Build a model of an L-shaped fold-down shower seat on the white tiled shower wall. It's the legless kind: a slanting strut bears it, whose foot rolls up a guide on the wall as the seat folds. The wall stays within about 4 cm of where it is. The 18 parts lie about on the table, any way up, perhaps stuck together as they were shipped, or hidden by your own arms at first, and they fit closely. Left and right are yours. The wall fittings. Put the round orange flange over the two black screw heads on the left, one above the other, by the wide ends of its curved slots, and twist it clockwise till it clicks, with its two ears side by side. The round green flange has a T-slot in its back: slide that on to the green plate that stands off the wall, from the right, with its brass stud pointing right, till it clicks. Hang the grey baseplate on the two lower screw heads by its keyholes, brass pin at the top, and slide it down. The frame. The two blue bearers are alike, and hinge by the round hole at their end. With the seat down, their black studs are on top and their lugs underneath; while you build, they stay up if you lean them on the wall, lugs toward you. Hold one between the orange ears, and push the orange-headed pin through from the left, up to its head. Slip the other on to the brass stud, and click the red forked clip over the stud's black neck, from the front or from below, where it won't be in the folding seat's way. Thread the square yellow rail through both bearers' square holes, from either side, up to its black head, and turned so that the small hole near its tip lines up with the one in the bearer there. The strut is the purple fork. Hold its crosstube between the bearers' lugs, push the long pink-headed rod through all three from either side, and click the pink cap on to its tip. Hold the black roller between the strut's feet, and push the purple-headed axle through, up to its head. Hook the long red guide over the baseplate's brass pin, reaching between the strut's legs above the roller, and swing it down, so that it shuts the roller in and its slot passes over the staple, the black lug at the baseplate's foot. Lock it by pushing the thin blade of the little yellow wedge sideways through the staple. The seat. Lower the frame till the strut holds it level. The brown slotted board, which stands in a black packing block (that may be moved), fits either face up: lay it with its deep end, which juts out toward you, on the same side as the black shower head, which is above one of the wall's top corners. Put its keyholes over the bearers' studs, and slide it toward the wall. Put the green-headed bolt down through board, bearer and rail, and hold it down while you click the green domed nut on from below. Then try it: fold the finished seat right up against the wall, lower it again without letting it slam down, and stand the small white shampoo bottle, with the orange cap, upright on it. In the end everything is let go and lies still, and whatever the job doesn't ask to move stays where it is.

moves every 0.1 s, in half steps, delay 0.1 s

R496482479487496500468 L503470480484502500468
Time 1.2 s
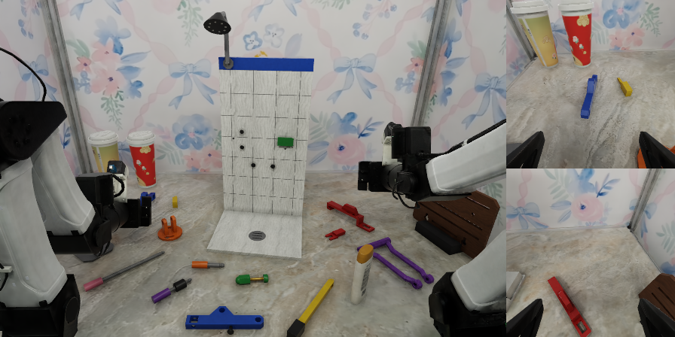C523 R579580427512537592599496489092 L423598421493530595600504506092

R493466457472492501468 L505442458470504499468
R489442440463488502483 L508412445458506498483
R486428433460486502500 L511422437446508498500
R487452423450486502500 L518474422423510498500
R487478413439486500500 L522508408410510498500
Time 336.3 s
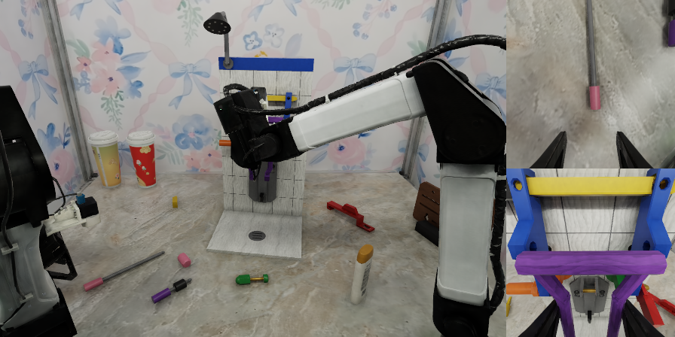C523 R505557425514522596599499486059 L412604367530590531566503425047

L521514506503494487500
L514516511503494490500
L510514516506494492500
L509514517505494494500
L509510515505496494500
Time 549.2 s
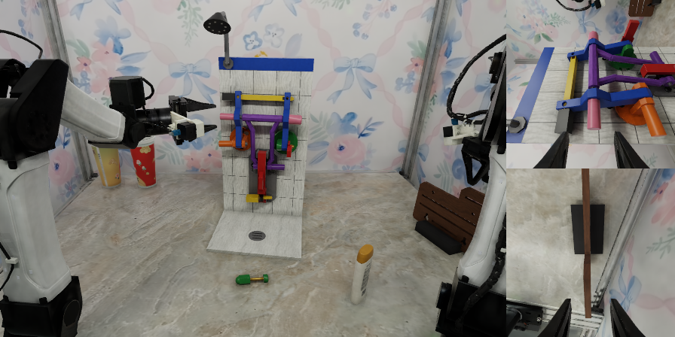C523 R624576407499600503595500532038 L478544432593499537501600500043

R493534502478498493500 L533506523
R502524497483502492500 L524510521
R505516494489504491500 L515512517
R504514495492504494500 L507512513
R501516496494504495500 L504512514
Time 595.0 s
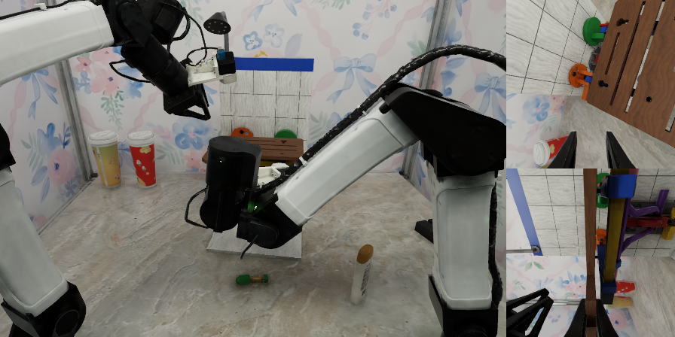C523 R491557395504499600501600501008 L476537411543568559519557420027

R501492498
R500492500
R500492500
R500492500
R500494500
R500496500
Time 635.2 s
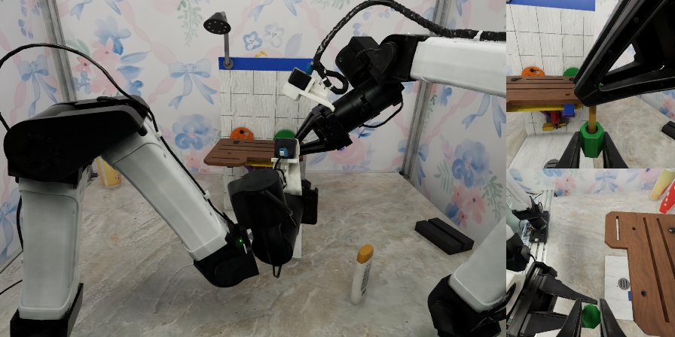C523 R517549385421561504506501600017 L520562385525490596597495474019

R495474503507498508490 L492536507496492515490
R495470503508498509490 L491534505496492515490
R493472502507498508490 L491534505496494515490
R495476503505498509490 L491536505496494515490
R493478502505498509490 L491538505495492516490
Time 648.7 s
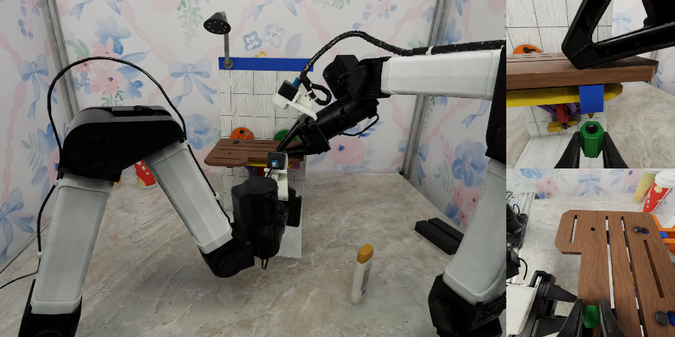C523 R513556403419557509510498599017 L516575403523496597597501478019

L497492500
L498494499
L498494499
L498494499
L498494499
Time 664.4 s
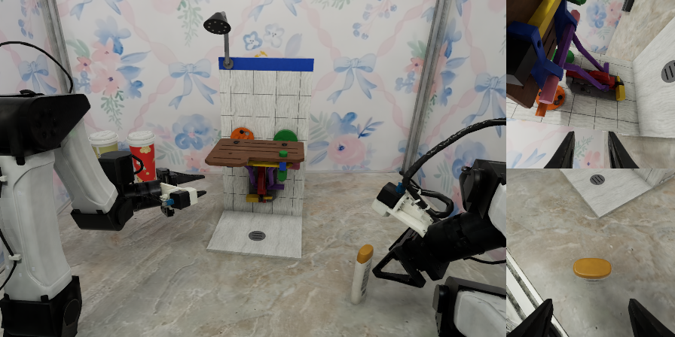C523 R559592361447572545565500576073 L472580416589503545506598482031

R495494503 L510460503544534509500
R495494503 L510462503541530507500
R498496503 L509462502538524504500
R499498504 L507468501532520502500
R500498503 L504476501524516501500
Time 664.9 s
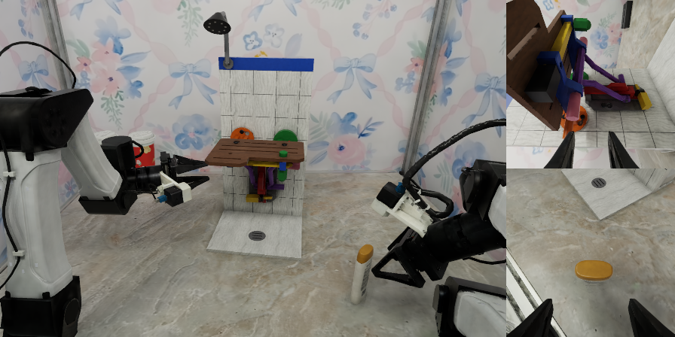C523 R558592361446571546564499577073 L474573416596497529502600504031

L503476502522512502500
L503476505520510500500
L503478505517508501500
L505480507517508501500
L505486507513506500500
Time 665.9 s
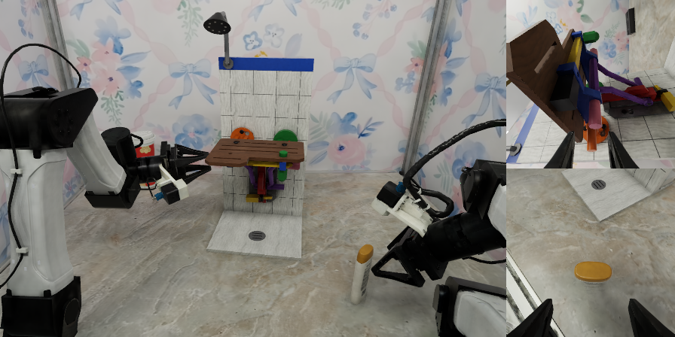C523 R558591361446570546564499577073 L475567416598493519503598521031

L499500507
L499500504
hold
hold
hold
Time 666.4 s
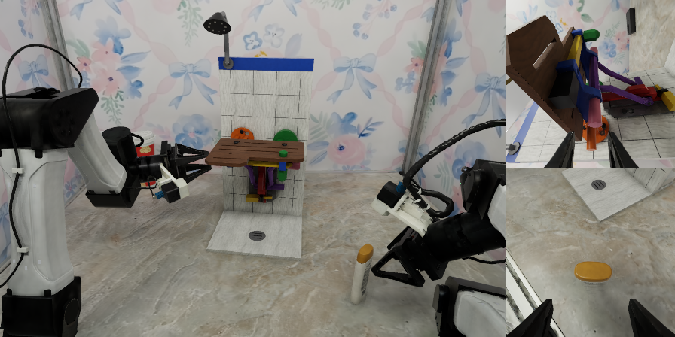C523 R558591361446570546564499577073 L475567417598493519503598520031

hold
L513504506
L524504509499496502500
L524506511
L527502511500494500500
L521498512503494500500
L519494512506494499500
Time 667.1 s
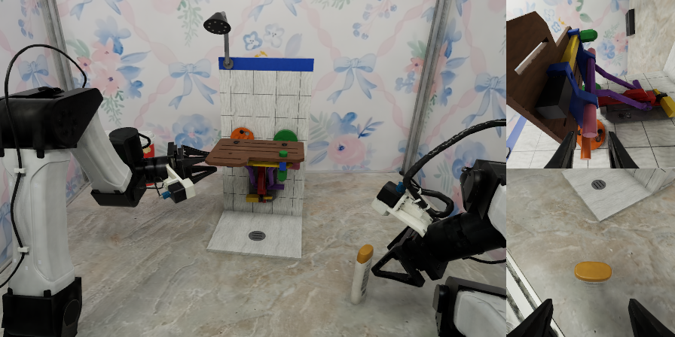C523 R558591361446570546564499577073 L479568418598493519503598517031

L517496511504494501500
L518498509504496501500
L520498510
L515498507504496501500
L509500507504496501500
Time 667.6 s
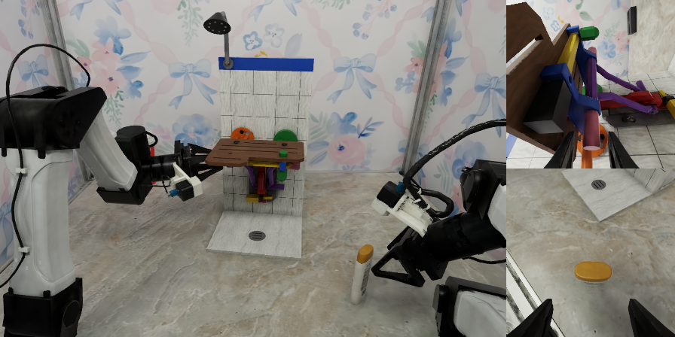C523 R558591361446570546564499577073 L482567419598493520503598518031

L503502505
L502500504
L502500504
L503500502
hold
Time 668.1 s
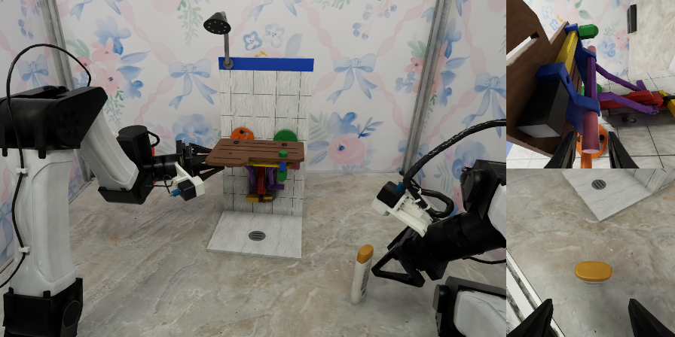C523 R558591361446570546564500577073 L482568419598494521503598518031

hold
hold
hold
hold
hold
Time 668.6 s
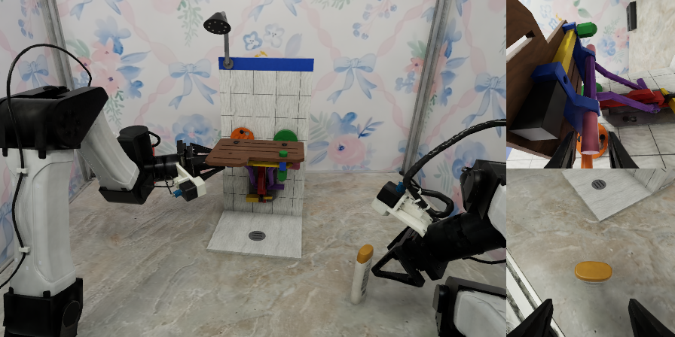C523 R558591361446570546564500577073 L483568420597493521502598520031

L500500500498500499495
L500500500498500499495
L500500500500500500495
L498500499500500500495
L498500499498500499495
L498500499498500499495
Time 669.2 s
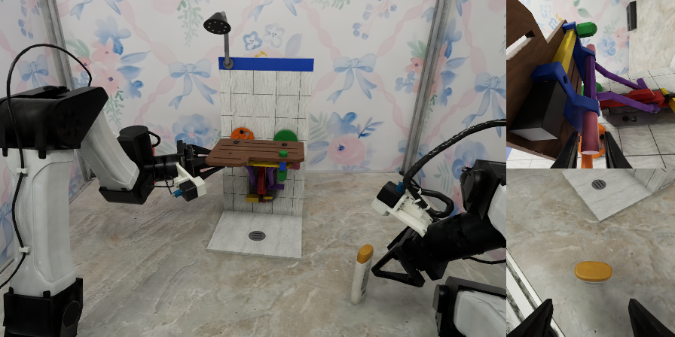C523 R558591361446570546564500577073 L483568420597493521502598520022

L500500500498500499495
L500502500498500499495
L500502500500500500495
L500502500500500500495
L500502500499500502495
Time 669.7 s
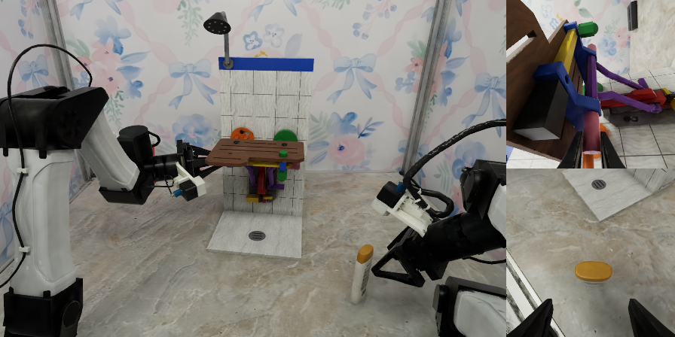C523 R558591361446570546564500577073 L483567420597493521503598520016

L500502500499500502495
L500502500499500502509
hold
hold
hold
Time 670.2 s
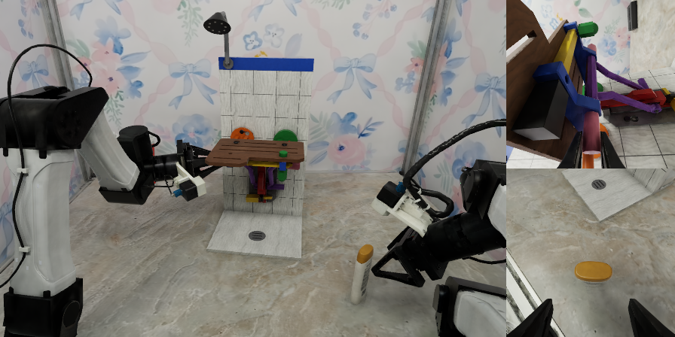C523 R558591361446570546564500577073 L483567420597493521503598520016

hold
L500488497
L501474493
L501462493
L501452493
L501440496507502498500
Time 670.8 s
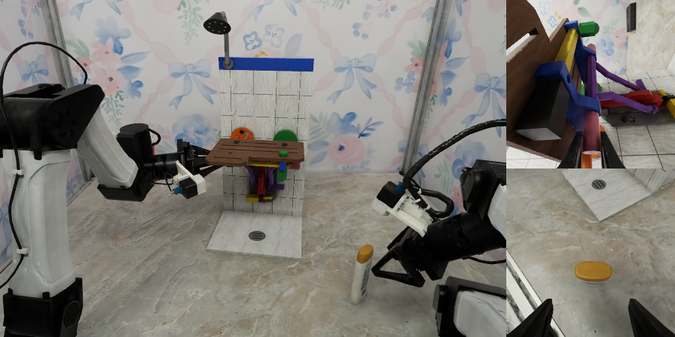C523 R558591361446570546564500577073 L483567419597496523501599514016

L501430498512502497500
L502418501517502495500
L502408504521502496500
L503398510524502496500
L502390517528500494500
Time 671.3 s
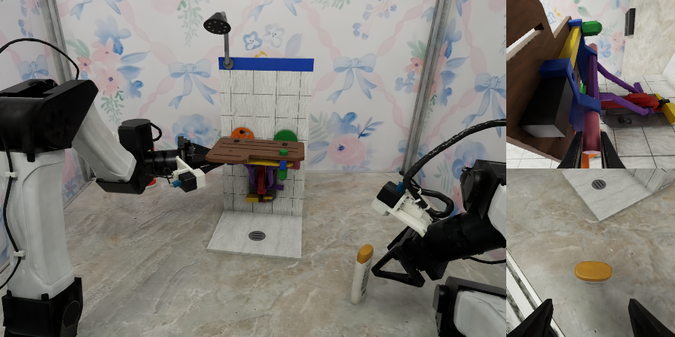C523 R558591361446570546564500577073 L483566420598499521500600505016

L503382525533498493500
L504372534537494491500
L505370539540494491500
L503384538535492492500
L502406537526494493500
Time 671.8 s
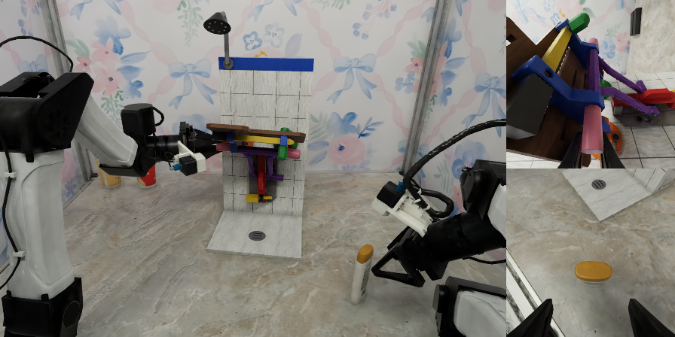C523 R558591361446570546564500577073 L484556425598498519500599510015

L502426532519494495500
L501426534525494494495
L502426540528490494495
L502426542531488493495
L503426545533486493495
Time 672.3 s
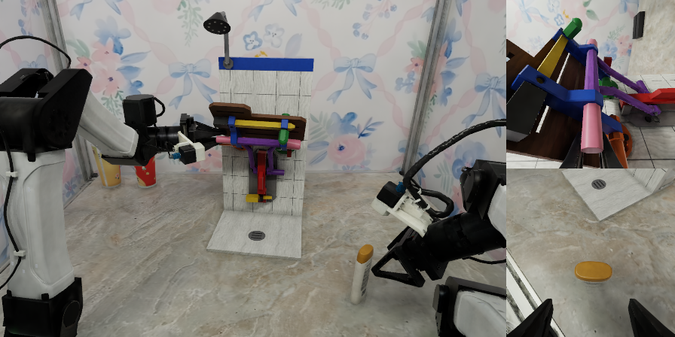C523 R558591361446570546564500577073 L484555426599499515500600504013

L506426548535486492495
L504426549536484493509
L506428548536484493500
L505432542536484493500
L504434537536484493500
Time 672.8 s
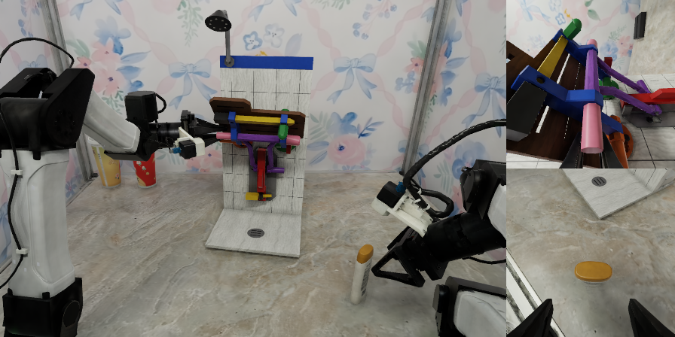C523 R558591361446570546564500577073 L484553428599499514501600502013

L506434535536482493500
L504434534536482493500
L504436534536482493500
L504436534536482493500
L504434534536482493500
L504436534536482493500
R493474512497502498500 L504440531539482492500
R486448524495504496500 L503444525539484492500
R482426536494508495500 L503448522539484492500
R487422549492520497500 L504452518539484492500
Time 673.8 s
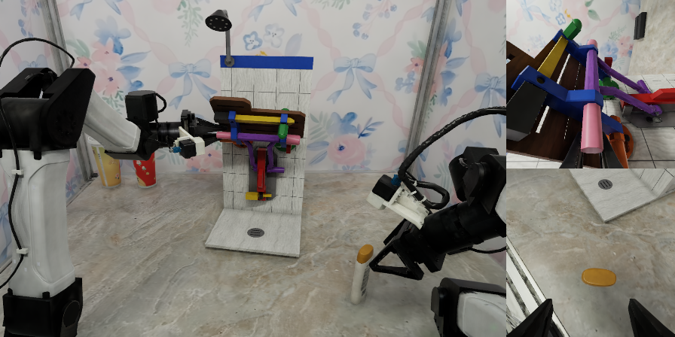C523 R555585362444572541559499581073 L484553428599499514501600502013

R491424554491528498500 L502456514539484492500
R491428554494528498500 L501460511539484492500
R483426550497526500460 L503460510539484492500
R475426549499526502460 L504460511536484493500
R470428545500524503460 L504460511535484492500
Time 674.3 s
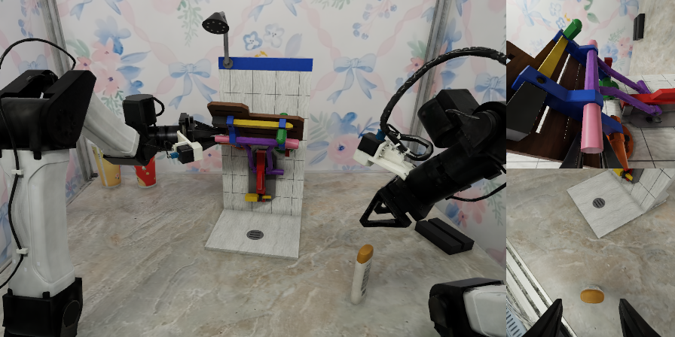C523 R550570369449576540565503576035 L483555427599498513501600506013

R456438547510528510472 L504464508533484493500
R443450550518532516482 L503468505532486492500
R440460544520532520500 L503470502531488493500
R436464556526538523500 L504472498528490494500
R432470567529542525500 L502478494525492494500
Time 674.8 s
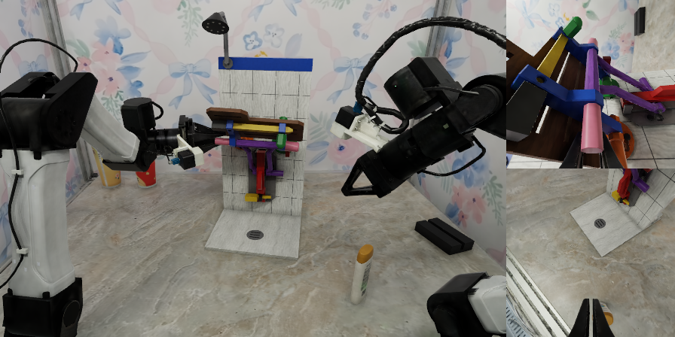C523 R538561373448571547570504572004 L483556426599496515502599513013

R442478561527538524500 L502478494522492494500
R442472567531542525500 L502474497519494495500
R439462571535542527500 L502466497519496495500
R441460563533536526500 L504464498519496495500
R442458567531538525500 L504464498519496495500
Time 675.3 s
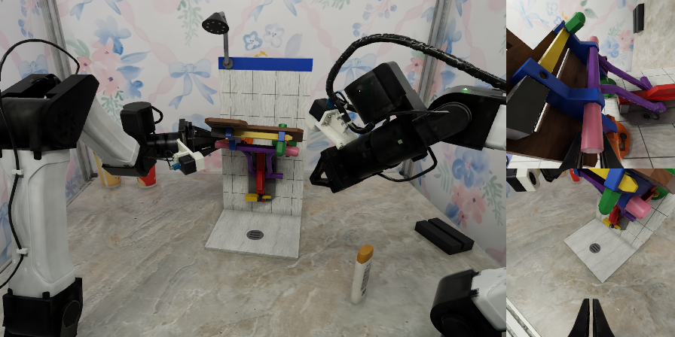C523 R525560381452561563580500561004 L483558425598496517502599514014

R442454567534540524500 L502464497519496495500
R445450561533536526500 L502466497517496495500
R442440561535536527500 L502470497515498497500
R443428562535536527500 L502470497515498497500
R443420560535532527500 L502472497512498497500
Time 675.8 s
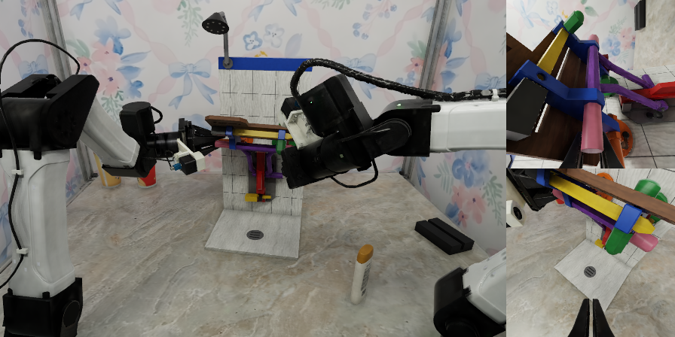C523 R513560391462550578589495546004 L483557426598495518502599517014

R460426545530526526500 L502474497512500497500
R472430536526524525500 L502476497511500499500
R475436531524520521500 L502478497511500499500
R471440531522518520500 L502480497511500499500
R475448526519516518500 L502480497511500499500
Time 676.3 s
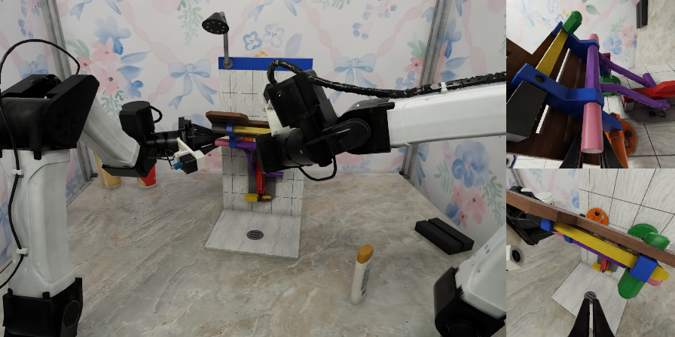C523 R506554398469538587593496536004 L483556426598494519503598517014

R480454520518514516500 L502480497511500499500
R483454515516512515500 L501480496511500499500
R483456512514512514500 L501482496510500500500
R483458512514510514500 L502482494510500500500
R484462510513510513500 L504482495510500500500
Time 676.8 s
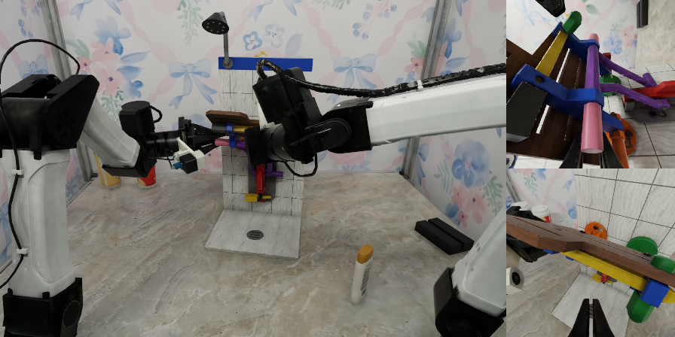C523 R503551402472533590595497531004 L483556426598494519503598517014

R487466510513510513500 L504482495510500500500
R491466505511508511500 L501482496510500500500
R493468502511506511500 L501482496510500500500
R496470499510504510500 L504482495510500500500
R496470499510504510500 L504482495510500500500
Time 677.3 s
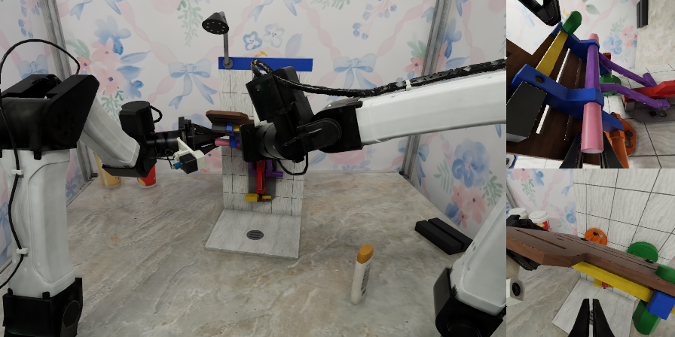C523 R501550403474531592596497528004 L483556426598494519503598517014

R496474499508504509500 L501482496510500500500
R497474498508504509500 L501482496510500500500
R497478498507504508500 L501482496510500500500
R498484499505502507500 L504482495510500500500
R500488500 L504482495510500500500
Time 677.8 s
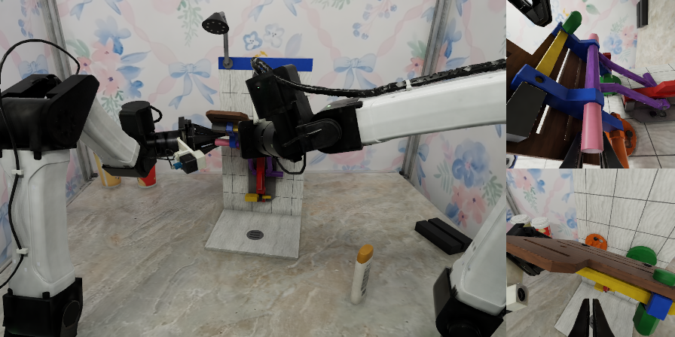C523 R501547403474527593596500527004 L483556426598494519503598517014

R502494501 L501482496510500500500
L501482496510500500500
L502482494510500500500
L504482495510500500500
R495514506 L501482496510500500500
R492526514 L502482494510500500500
R487538520 L502482494510500500500
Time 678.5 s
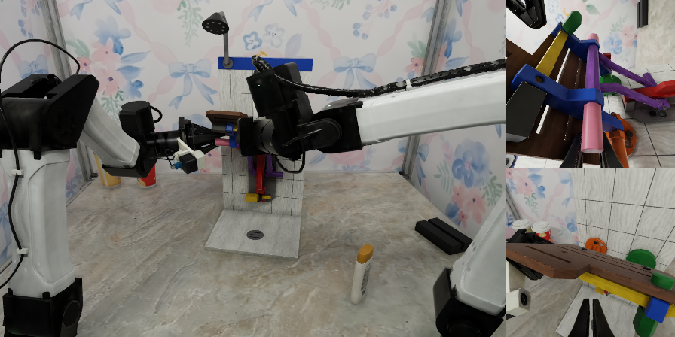C523 R500546403474525593596501527004 L483556426598494519503598517014

R483554525497500495500 L502482497510500500500
R485558532495500493500 L501482496510500500500
R489552537495498493500 L501482496510500500500
R492540529497498495500 L502482494510500500500
R494524521 L501482496510500500500
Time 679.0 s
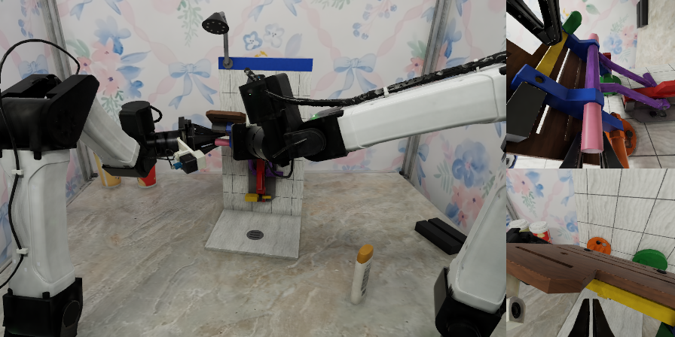C523 R498550409475525594597501525004 L483556426598494519503598517014

R496512515 L501482496510500500500
R500504513498498499500 L501482496510500500500
R502494514500500503500 L501482496510500500500
R501488511502500504500 L502482494510500500500
R501484511502500507500 L501482496510500500500
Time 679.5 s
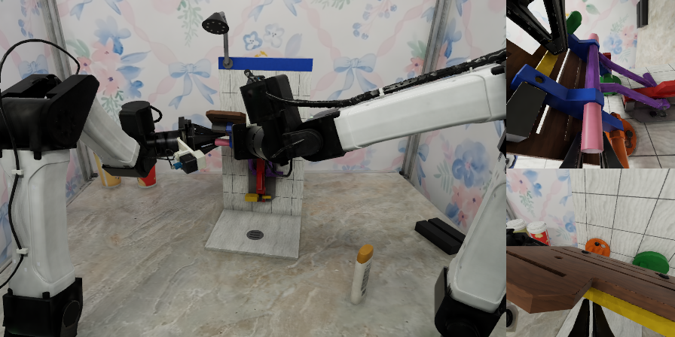C523 R498550410475525594597500525004 L483556426598494519503598517014

R501486511502500507500 L501482496510500500500
R500486510502500507500 L502482494510500500500
R500488510502500507500 L502482494510502500500
R500488510502500507500 L502482494510502500500
R500488510502500507500 L502482494510502500500
R500488510 L502482494510502500500
R501490508 L502484494510502500500
R501492506 L502484494510502500500
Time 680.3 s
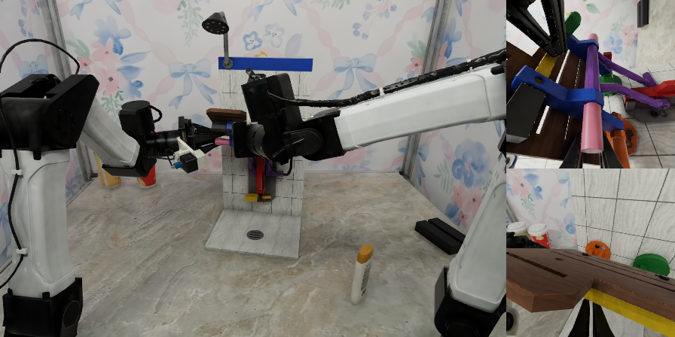C523 R498549411475524594597502526004 L483556426598494519503598517014

R500494503 L502486494510502500500
R500494503 L502486494510502500500
R500496503 L502486494510502500500
R502496501 L501488496510502500500
L502488494508502499500
L501488496508502499500
L501488496507502501500
L499496489507502501514
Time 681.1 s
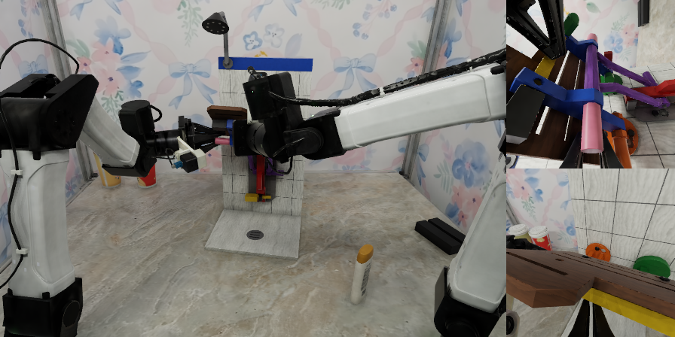C523 R498549411474523594597503526004 L483555426598493520503598518013

L497500485504502501513
L496502482506502499508
R498508496 L490520490490500500500
R499516494496500492500 L487556490473504502500
R499516494496500492500 L487564484469508504500
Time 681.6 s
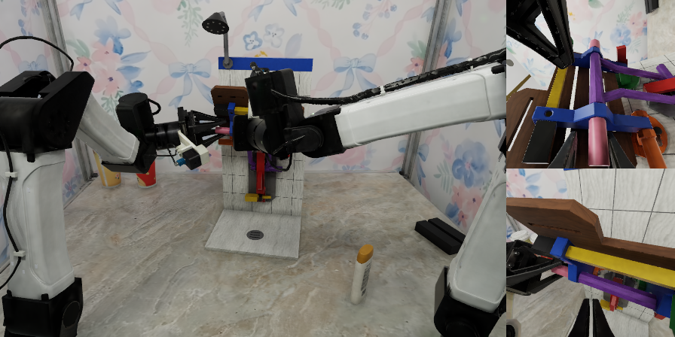C523 R498546412474521594597506525004 L484549425597489521504594533027

R501516496496500492500 L487564484469508504500
R502514497498500493500 L485564483466508504500
R501512498 L487562484466508504500
R501508498 L486560486466508504500
R501508498 L486558489466508504500
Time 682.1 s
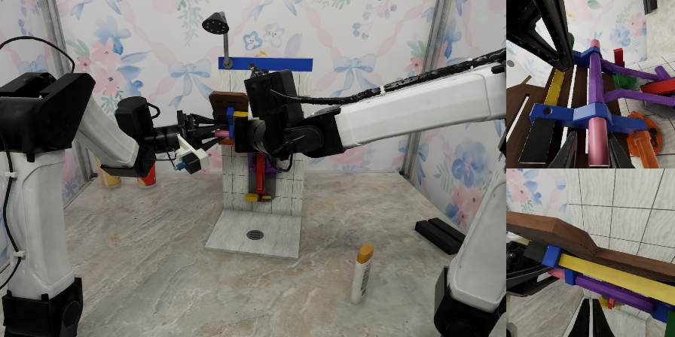C523 R498548412475522594597504524004 L484550424597489521504594533027

R498508499 L486556489466508504500
R498506499 L486556489466508504500
R498506499 L486556489466508504500
R498506499 L486556489466508504500
R498506499 L486556489465508503500
R498506499 L486556489466508504500
R498506499 L487556490466508504500
R498506499 L487556490465508503500
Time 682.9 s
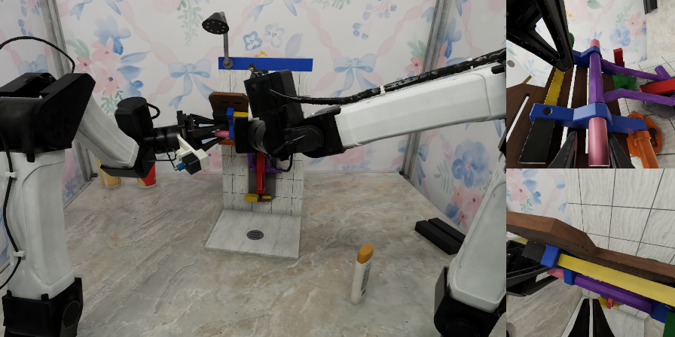C523 R499548412476522594597503524004 L484550424597489521504594534027

R498506499 L487556490465508503500
R498506499 L487556490465508503500
R498504499 L487556490463508504500
L487556490463508504500
L487556490463508504500
L487556490463508504500
L487556490463508504495
L487556490463508504495
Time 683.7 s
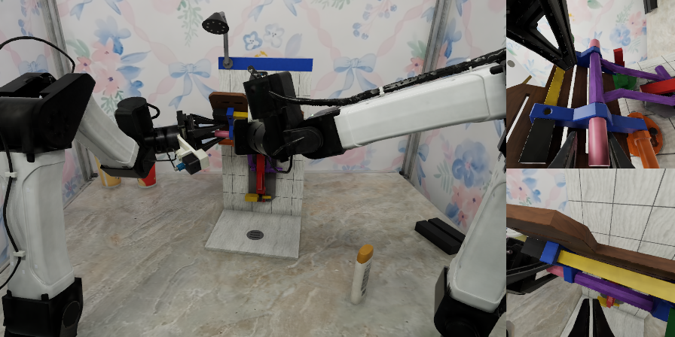C523 R498549412476523594597502524004 L484551424597489522503594534026

L486556489465510503490
L487554487466510504490
L488554486466510504490
L488552483469512504492
L488550483469512504493
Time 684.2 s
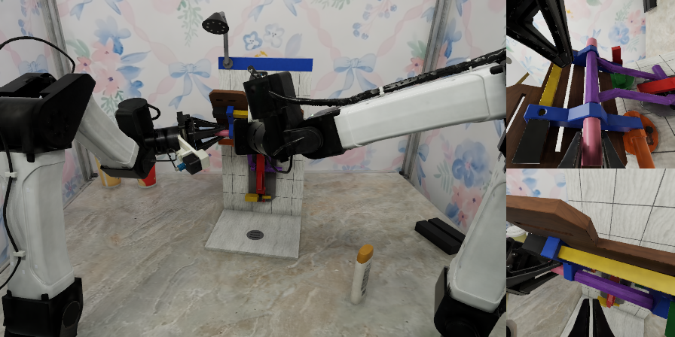C523 R498549412476523594597502524004 L484551424597489523503595532015

L488550483469512504495
L488550483469512504495
L488550483469512504505
L488550483469512504500
L488550483469512504500
L488550483469512504500
L488550483469512504500
L488550483469512504500
L488550483469512504500
L488550483469512504500
R504502478 L490546490469512504500
R509502456 L495542496469512504500
